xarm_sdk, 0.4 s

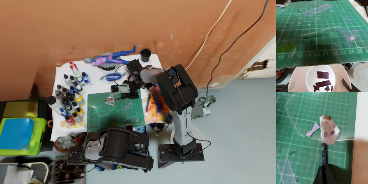R 297 67 17, -13 57 -81, 96 27 4, 6. L 113 35 -42, 86 3 -51, 2 -100 -2, 67. Camera -118 14 847, 47 -3 -88, -3 -100 2
right.set_servo_cartesian([296.6, 66.8, 17.4, 177.4, -36.0, 107.1])
right.set_gripper_position(59)
left.set_servo_cartesian([113.4, 34.7, -41.9, -178.2, -59.0, -0.1])
left.set_gripper_position(620)

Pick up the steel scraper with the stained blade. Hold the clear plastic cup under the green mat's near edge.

right.set_servo_cartesian([270.8, 54.9, 15.4, 176.1, -35.1, 120.0])
right.set_gripper_position(20)
left.set_servo_cartesian([113.8, 34.6, -41.5, -178.0, -59.1, -0.3])
left.set_gripper_position(605)
